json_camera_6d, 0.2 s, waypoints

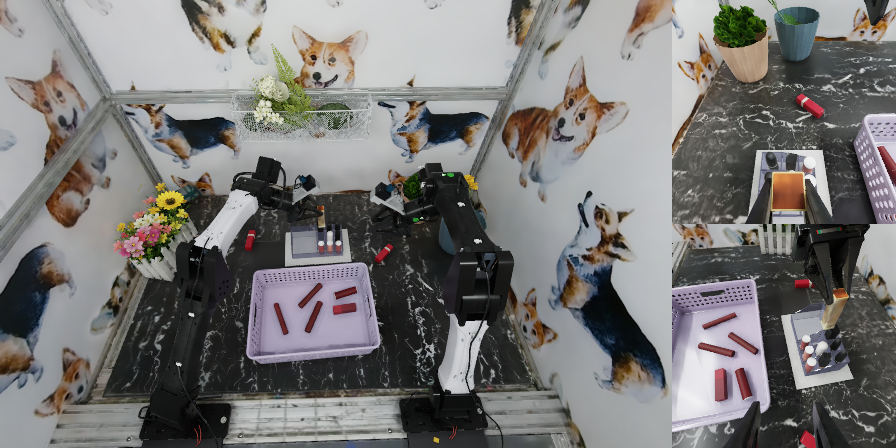R 106 2 850, -82 32 47, 7 -76 64, 37. L -52 -41 947, 88 23 43, 10 78 -61, 20. Camera 889, 0 -64 -77
{"right": {"position": [0.106, 0.002, 0.850], "rotation": [-0.564, -0.562, -0.605, 0.071, -0.763, 0.643], "gripper": 0.037}, "left": {"position": [-0.052, -0.041, 0.947], "rotation": [0.473, -0.578, -0.665, 0.095, 0.784, -0.613], "gripper": 0.020}}

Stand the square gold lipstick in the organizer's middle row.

{"right": {"position": [0.104, -0.002, 0.836], "rotation": [-0.543, -0.563, -0.623, 0.070, -0.770, 0.634], "gripper": 0.037}, "left": {"position": [-0.056, -0.034, 0.953], "rotation": [0.473, -0.593, -0.652, 0.088, 0.768, -0.635], "gripper": 0.008}}
